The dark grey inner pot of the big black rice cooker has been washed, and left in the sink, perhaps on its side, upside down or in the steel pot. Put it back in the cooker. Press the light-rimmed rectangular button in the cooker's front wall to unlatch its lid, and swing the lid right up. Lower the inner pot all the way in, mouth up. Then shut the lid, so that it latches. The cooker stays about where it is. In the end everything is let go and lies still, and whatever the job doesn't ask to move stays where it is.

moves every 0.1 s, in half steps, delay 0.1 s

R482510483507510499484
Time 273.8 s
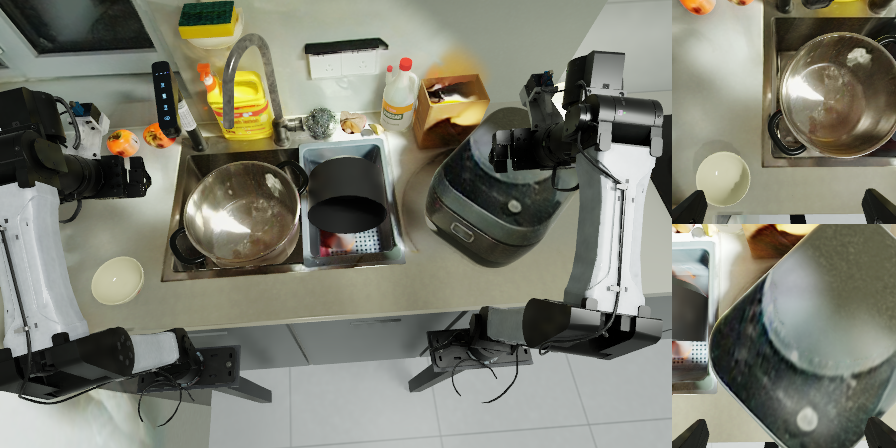C563 R577645358496588548600501507095 L400645346496588547600500508094

R466520466513520498484
R447526447522532496471
R444514443534544496479
R456510451539552496473
R470514463538558497483
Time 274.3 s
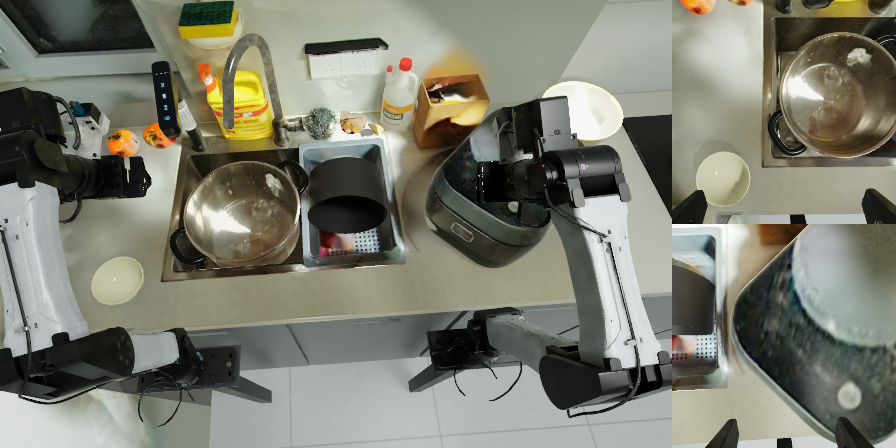C563 R563653345502584554600497501052 L400645346496588547600500508094

R484522475537560499477
R490528481537560499485
R497544485541558499479
R501554485546554499486
R515586492549548497485
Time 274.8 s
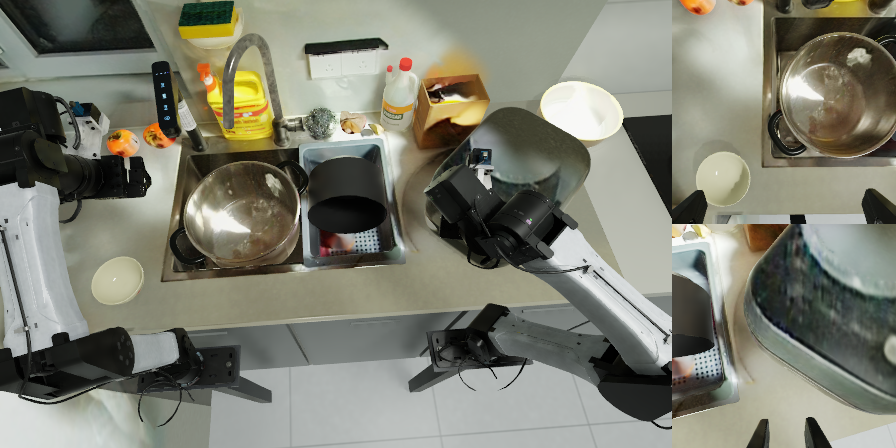C563 R554665338518575564598493481016 L400645346496588547600500508094

R520604504554540497492
R526618519556530498494
R518616530558520502500
R509580534554514506496
R495548534547508509500
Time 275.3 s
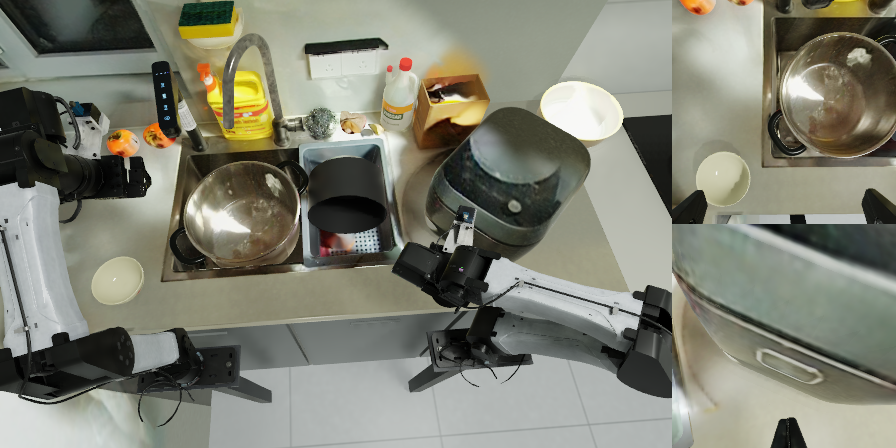C563 R561695336535558574593488466000 L400645346496588547600500508094

R486504531536504513500
R487486525527504510500
R492478516520502506500
R499480511516502500500
R503482506513502498500
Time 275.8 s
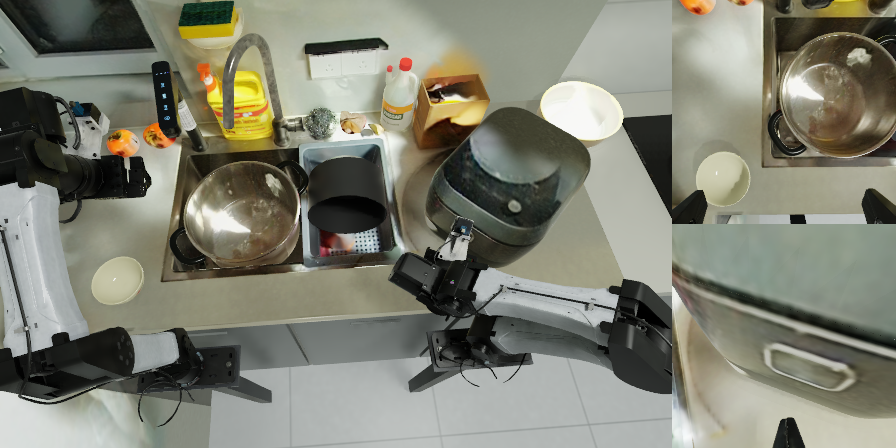C563 R558698340532551580593498464000 L400645346496588547600500508094

R506484506509502496500
R505488503506502497500
R504492502
R502494501
hold
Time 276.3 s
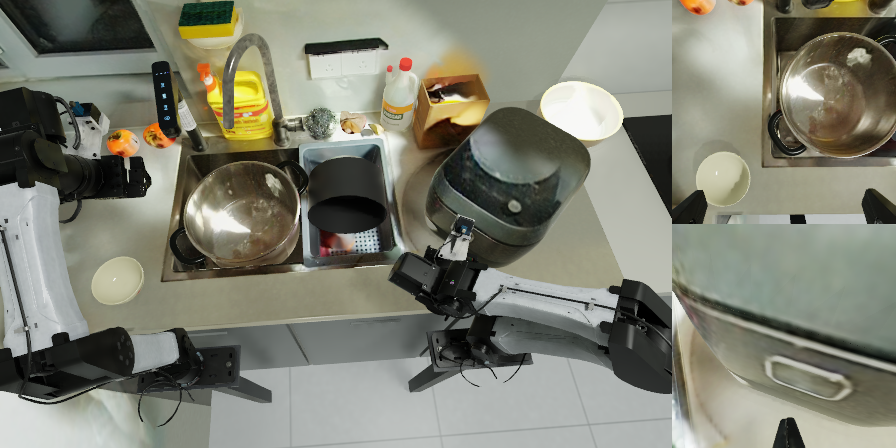C563 R559696340534547581593498463000 L400645346496588547600500508094

hold
hold
hold
R506500510503500499500
R513498518505500498500
R520500526506500497500
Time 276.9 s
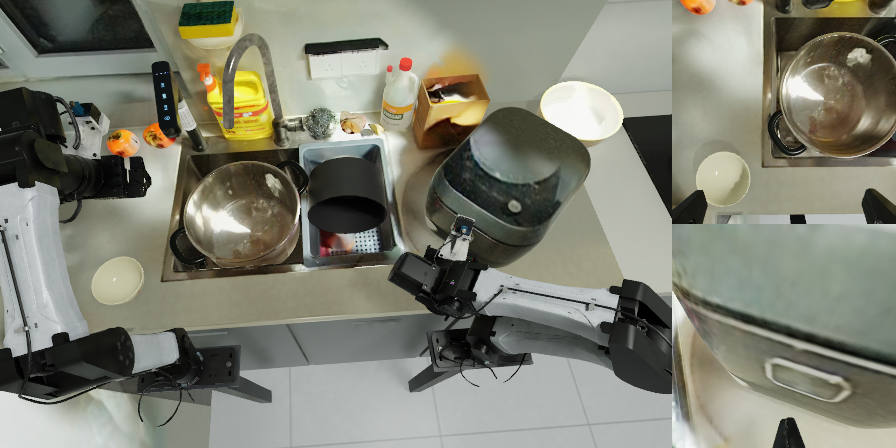C563 R559695341533546582593499463000 L400645346496588547600500508094

R524502531507498495500
R517502527506496494500
R506500523505494496500
R498500517502494496500
R495498513
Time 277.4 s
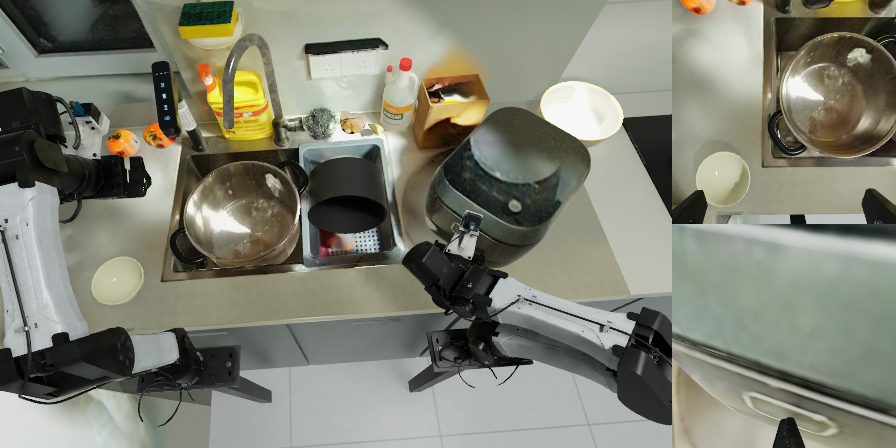C563 R563695344534543584593498463000 L400645346496588547600500508094

R487494500501498503500
R480490487497500505500
R479454484506502501500
R485418485515504497500
R500412491523506494500
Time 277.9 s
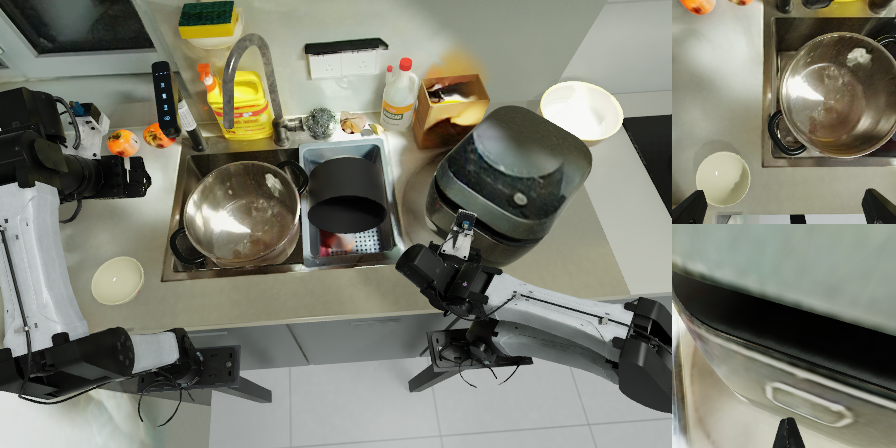C563 R558690343532542585594498466000 L400645346496588547600500508094

R514422496523508492500
R522454498515508492500
R516472500509506496500
R506484501505502498500
R502490501
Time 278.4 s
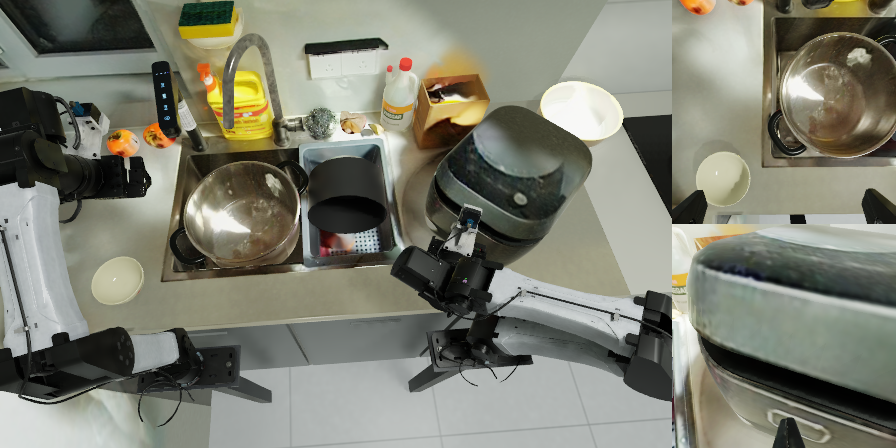C563 R560682342536532588593497463000 L400645346496588547600500508094

R499492502
R499492502
R499494502
R499494502
hold
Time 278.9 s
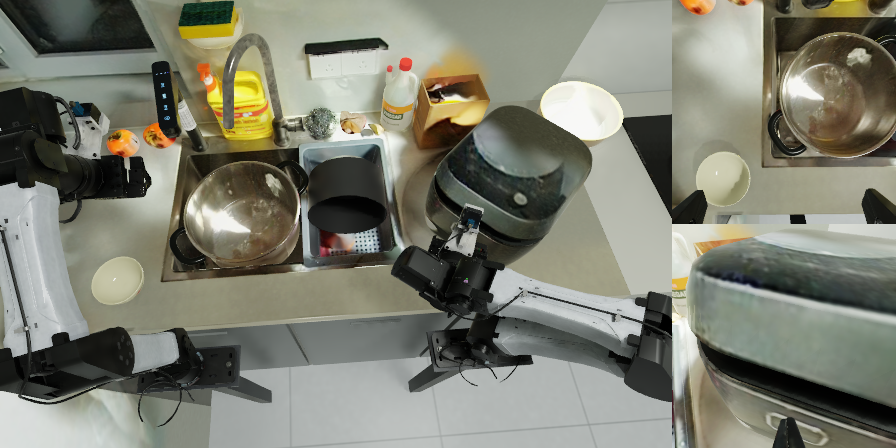C563 R560681343536532588593498463000 L400645346496588547600500508094

hold
hold
hold
hold
R503500504
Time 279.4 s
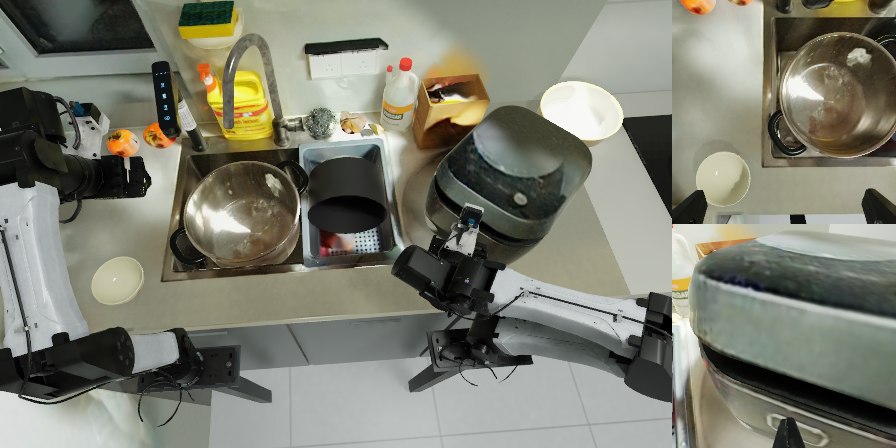C563 R560681343536532588593498463000 L400645346496588547600500508094

R505500507
R510502512
R515510515
R514520516495498497500
R511524517493496496500
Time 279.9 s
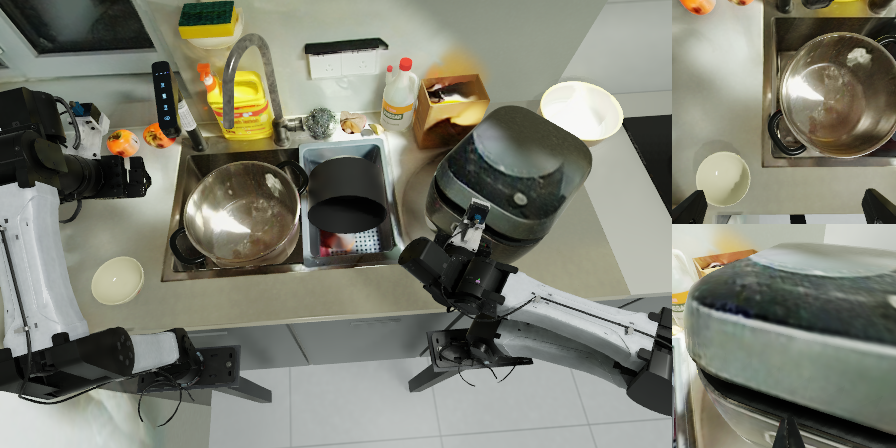C563 R563678345537529588592501461000 L400645346496588547600500508094

R507524522492494498500
R508524523492494498500
R511518526496492500500
R509512530497492501500
R505490528504492500500
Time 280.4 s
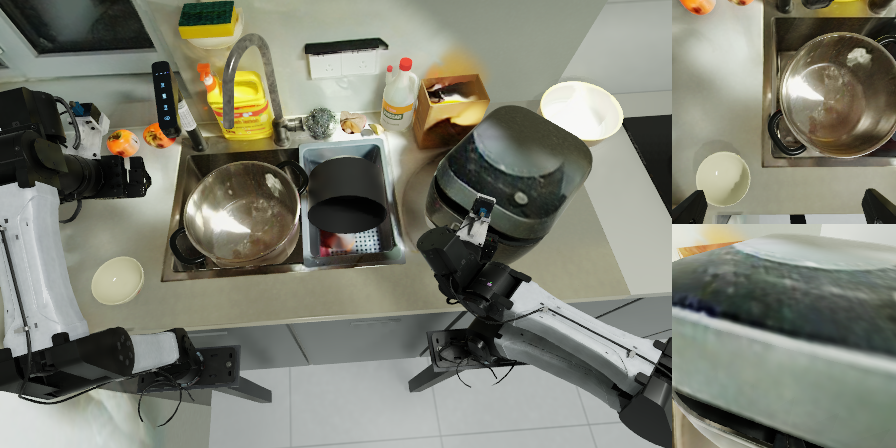C563 R567681348537532587592497461000 L400645346496588547600500508094

R501468523511494497500
R503420524521494495500
R509380530527496496500
R523338542532498499500
R529308552537498499500
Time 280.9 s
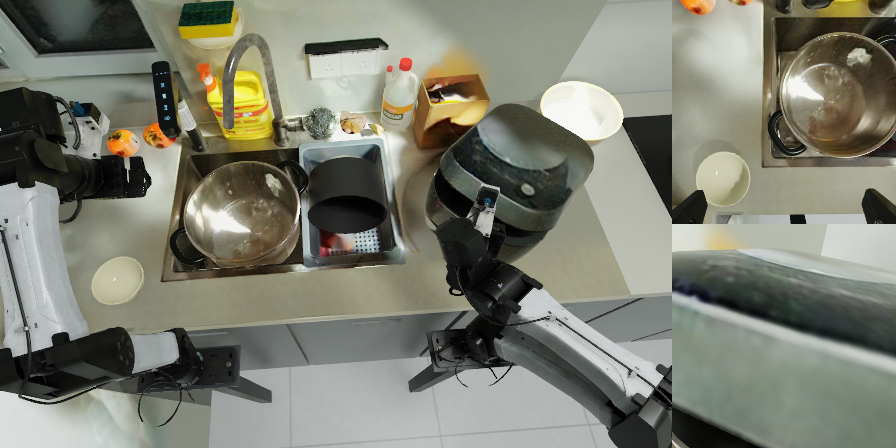C563 R570670352538526589592493463000 L400645346496588547600500508094

R540300565537496499500
R542310575532492495500
R547326591528486495500
R548332601528480495500
R555346613528478495500
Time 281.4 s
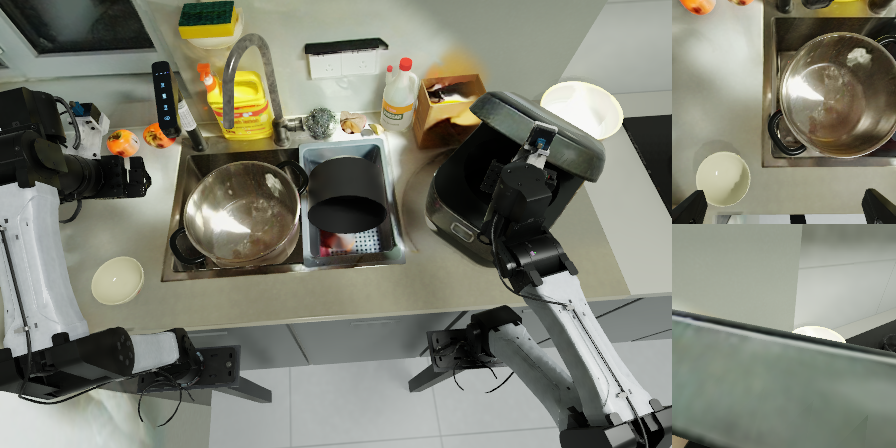C563 R586639365546514587589496454000 L400645346496588547600500508094

R558352621528474495500
R564372627525474495500
R564392630522474496500
R551422616518474496500
R540440599517476498500
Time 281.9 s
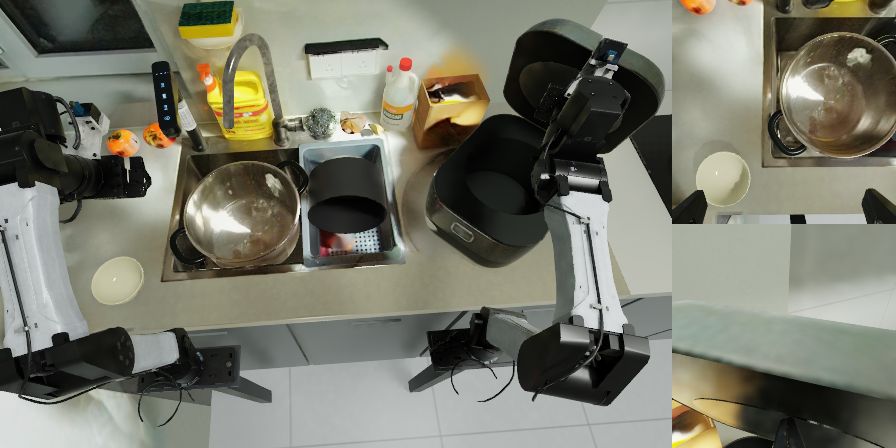C563 R606620388546509588589498454000 L400645346496588547600500508094

R525458577515476497500
R517466561514480496500
R509472546513482498500
R503476538511484497500
R498476526511486497500
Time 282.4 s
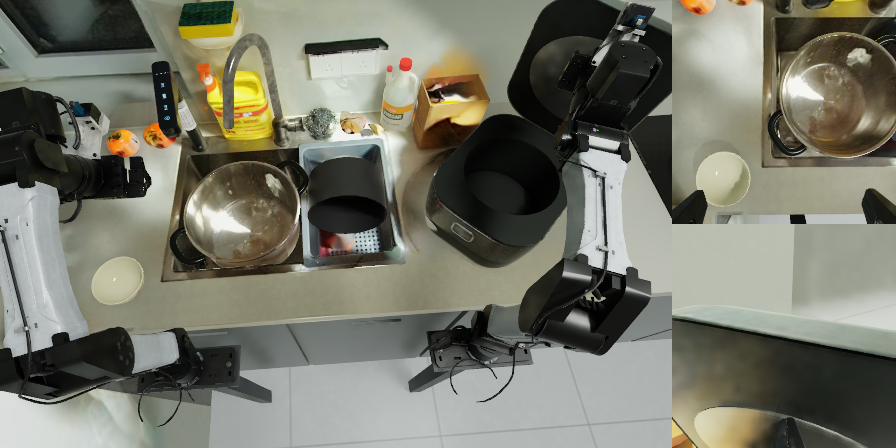C563 R613618398542508590591499458000 L400645346496588547600500508094

R492478519511488497500
R490480515510488498500
R491482513510488498500
R491482513510490498500
R491484513510490498500
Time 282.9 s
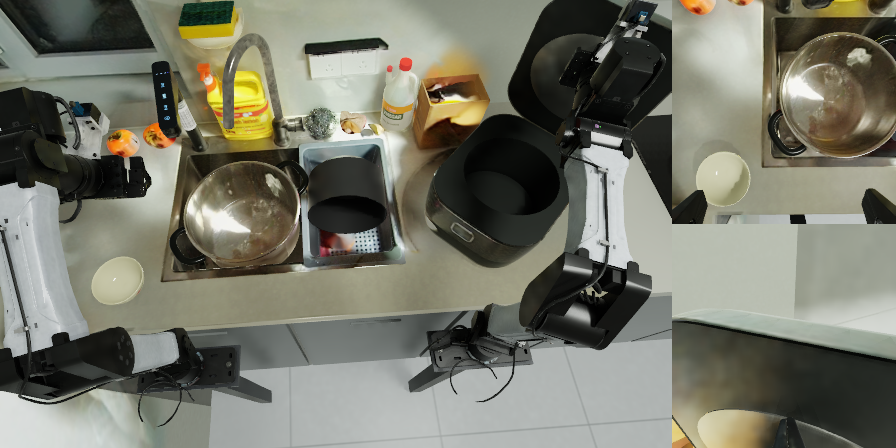C563 R613617399540506591591499460000 L400645346496588547600500508094

R492486511508492498500
R494490508505494498500
R496494503
hold
hold
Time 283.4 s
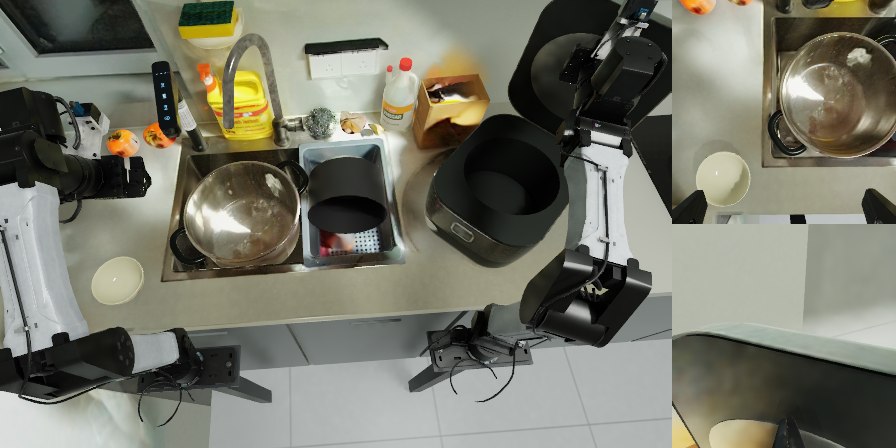C563 R612615401537503593593500463000 L400645346496588547600500508094

hold
hold
R466514500494492486514
R428528500490486472507
R379548497483474452507
R338562493478468439500
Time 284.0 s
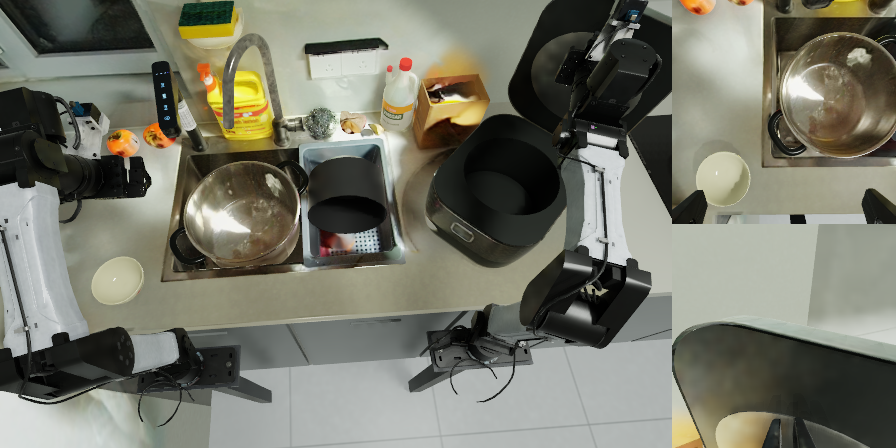C563 R604619402531503595595489470007 L400645346496588547600500508094

R330562482481466429508
R338564472487468423506
R350574463491470420510
R355582457494472422507
R363586452499472422510
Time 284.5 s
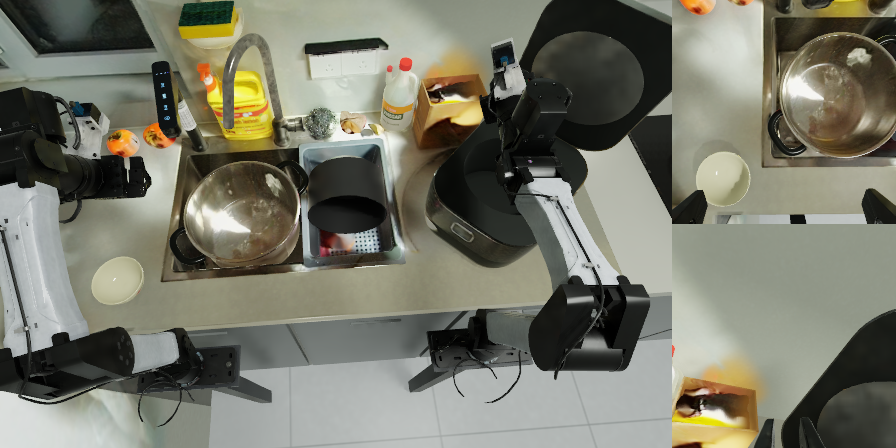C563 R569634398504507600585447500020 L400645346496588547600500508094

R367588447504474425507
R375588442507474427510
R378588439511474429507
R385586436514476431508
R390586434518476432500
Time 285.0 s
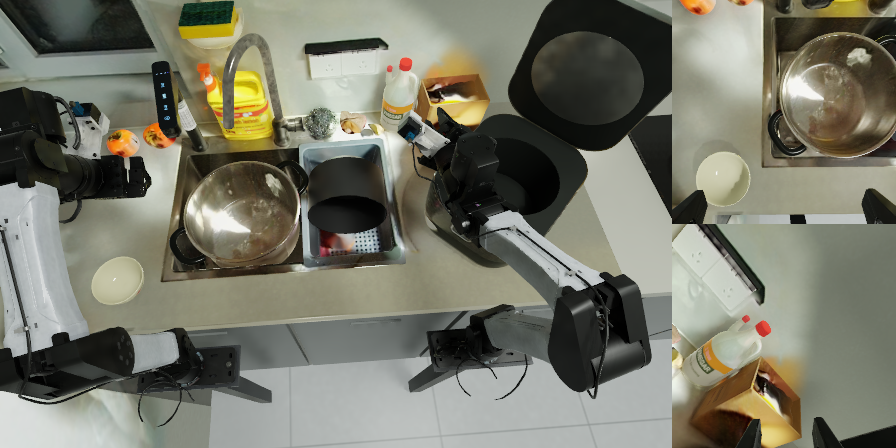C563 R539654387482510598551416518035 L400645346496588547600500508094

R397592434519476435505
R402602434519476435500
R411604430522476437500
R413600426526476439500
R425588428527478444500
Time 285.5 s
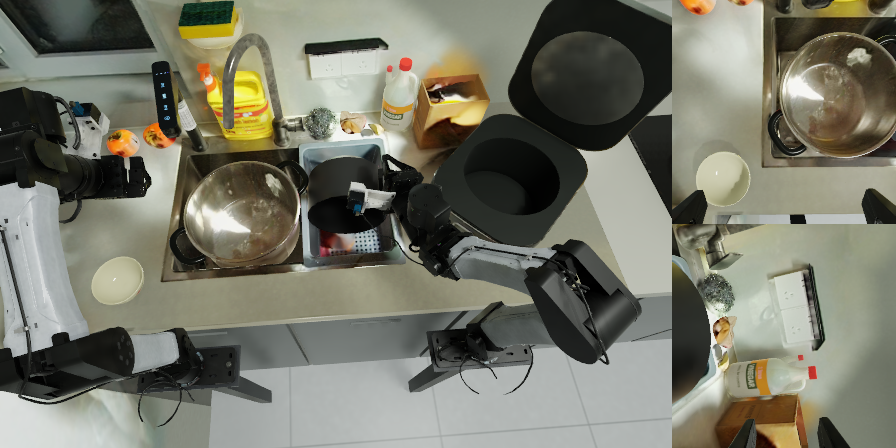C563 R516677373463514592508402518039 L400645346496588547600500508094

R432574432528478452500
R450554441528482461500
R458546448524486468500
R472532460520490475500
R481524467515494481500
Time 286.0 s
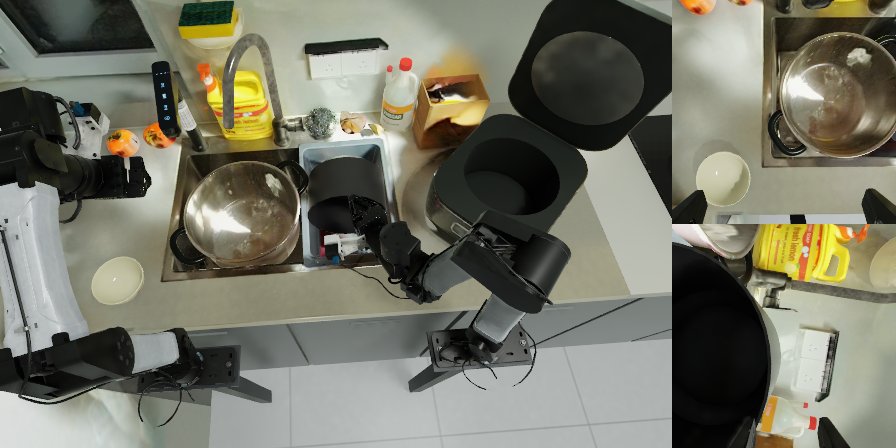C563 R502692362452515586478402505039 L400645346496588547600500508094

R498512478511498488500
R506508485506500492500
R510508490503502495500
R513514489
R513518489498502495500
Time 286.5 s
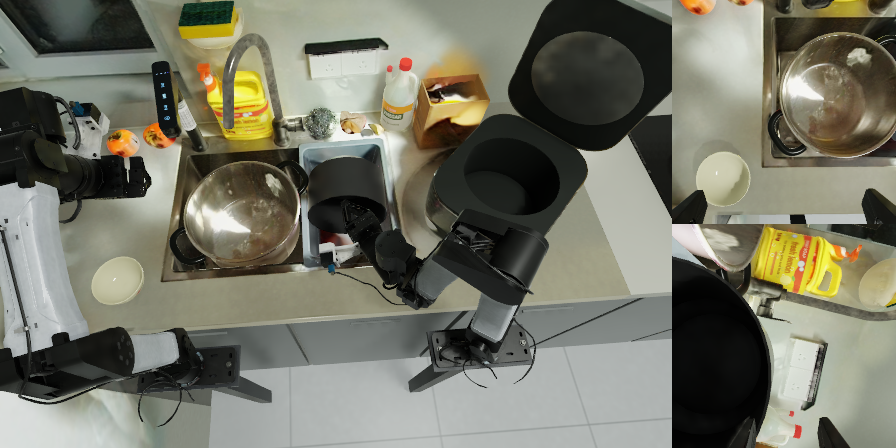C563 R500691361451511586476403498039 L400645346496588547600500508094

R511520488497502494500
R508518489497500494500
R504510493
R504506497
R503504499
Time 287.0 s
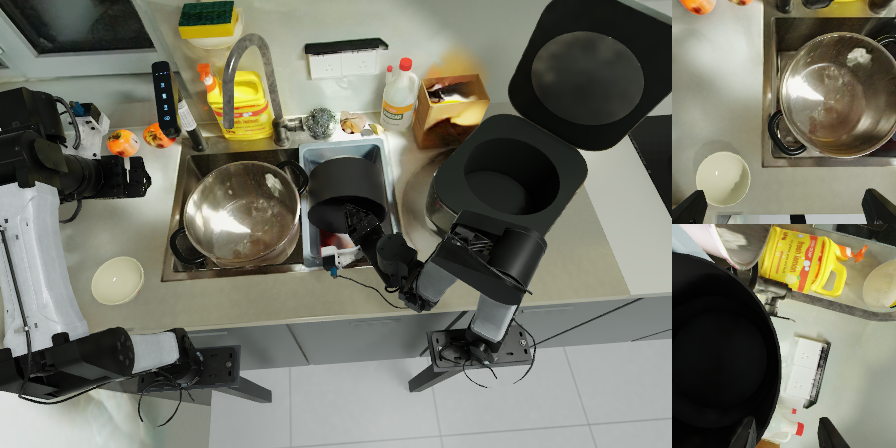C563 R501693359451513586474404499039 L400645346496588547600500508094

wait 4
R491506518
R481510535
R468514555500500500495
R458510570501500503495
R460504567501498503487
R463502557501498503490
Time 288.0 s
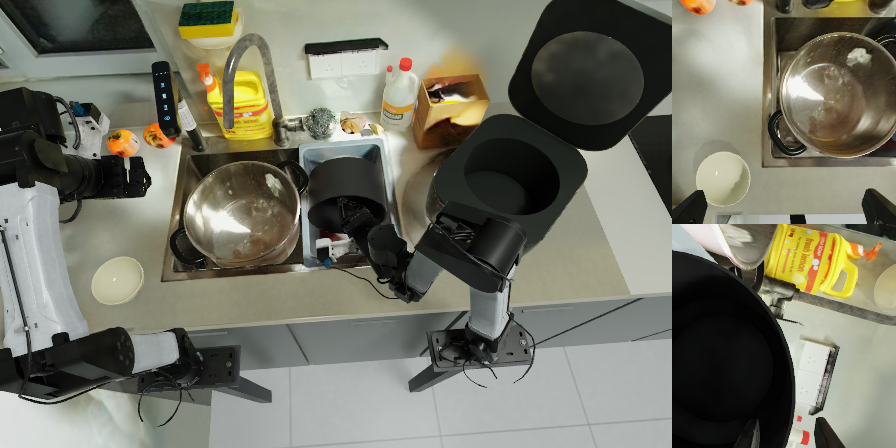C563 R497696368453514587473404500030 L400645346496588547600500508094

R472502539500496500491
R479506530
R488506518498496499476
R492504514498498499478
R493502510500498500493
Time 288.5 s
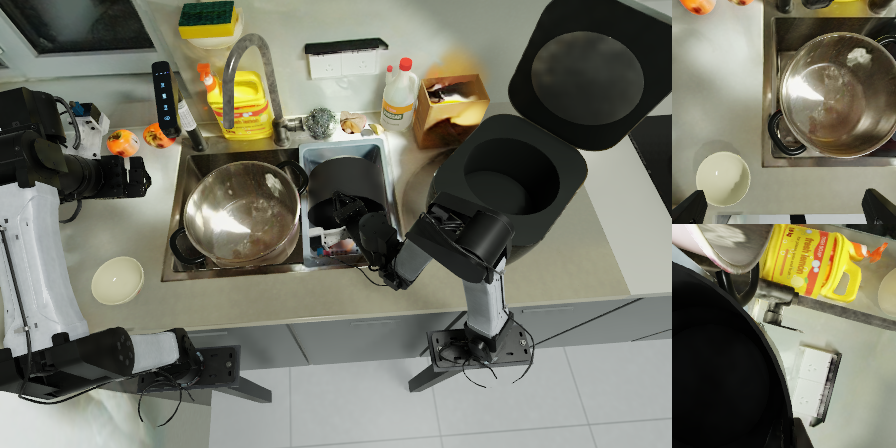C563 R494697373452514587473404500006 L400645346496588547600500508094

R493502510500498500495
R493502510500498500495
R493502510500498500495
R494502508
R494502503
R496502500
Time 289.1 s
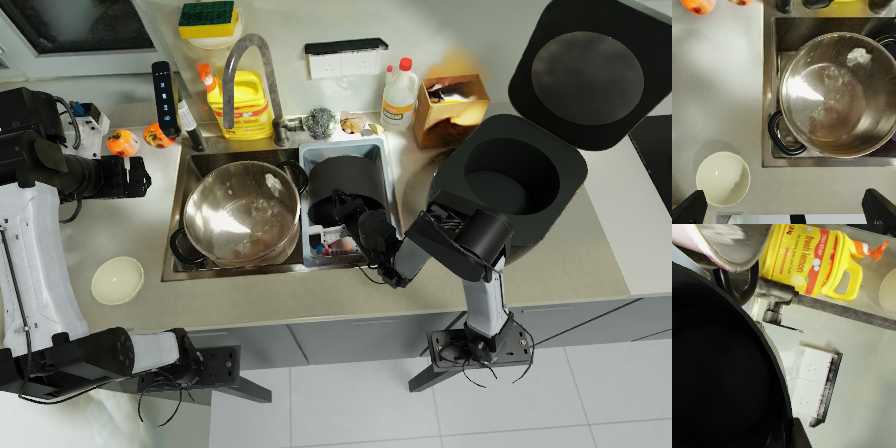C563 R494697374453513587473404500006 L400645346496588547600500508094

R495502497
R495502497
R495502497
R495502497
R496502498
R496500498
R496502498
R496502498
R496500498
R498502499500500500516
R498502499500500500516
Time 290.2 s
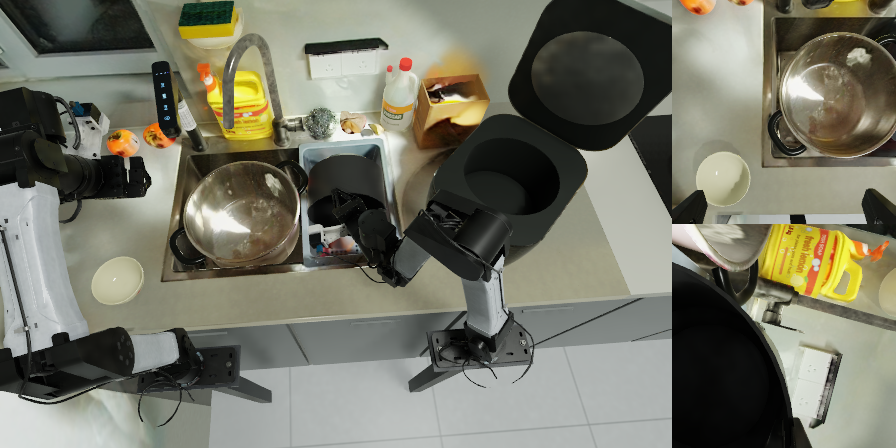C563 R493697374452513587473404500008 L400645346496588547600500508094

R502500501500500500513
R509490505501506503500
R511486506501508503500
R510486503501508503500
R510486510503506504500
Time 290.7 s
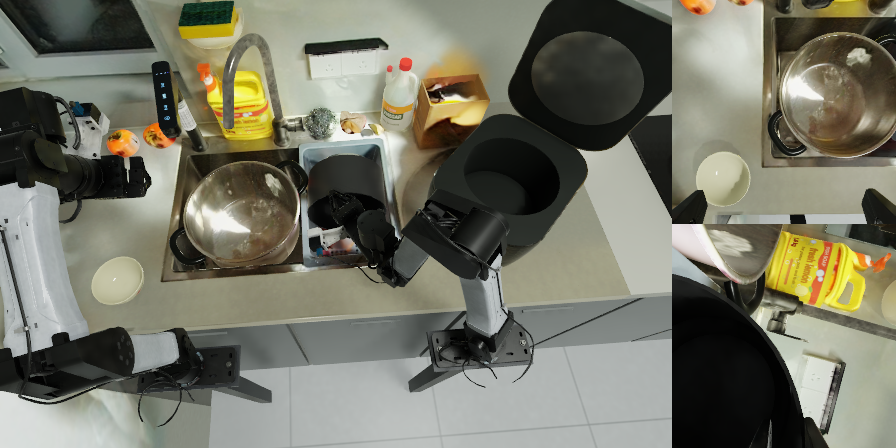C563 R492699374450515585472404501021 L400645346496588547600500508094

R509484516503506504500
R507486517
R502486517
R503488515
R502492510
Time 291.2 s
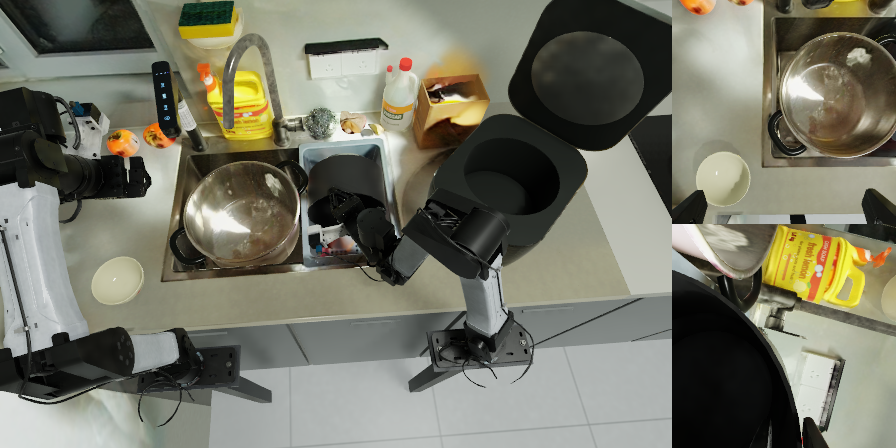C563 R492698375451514586473404500021 L400645346496588547600500508094

R502494505500502500480
R503496504500500500480
R503496504500500500492
R504498502500500500495
R504498502500500500495
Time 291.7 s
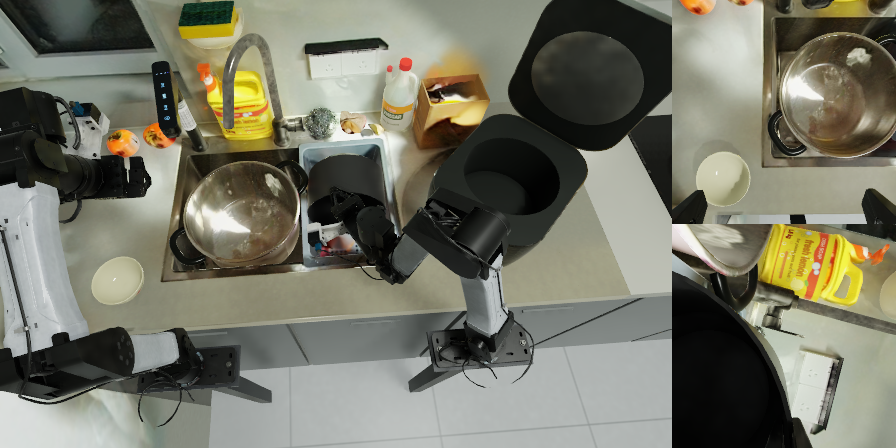C563 R492697376451514586474404500006 L400645346496588547600500508094

R505500503500500500495
R504500502
hold
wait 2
R512476507490504510495
R522450514479506523495
